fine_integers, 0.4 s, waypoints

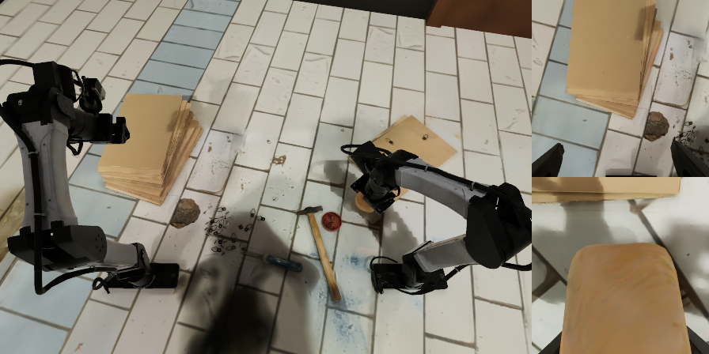R 220 -285 74, 15 -10 -98, -77 -64 -5, 70. L 278 425 317, 46 0 -89, 1 -100 1, 92. Camera -199 27 932, 50 0 -86, 0 -100 0
21997,-28513,7364,28058,-13252,2765,7005,27842,42533,31677,30495,179,7384,9180

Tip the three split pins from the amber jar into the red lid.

21789,-26810,8145,29490,-15126,-2763,6550,27850,42532,31696,30490,179,7397,9180
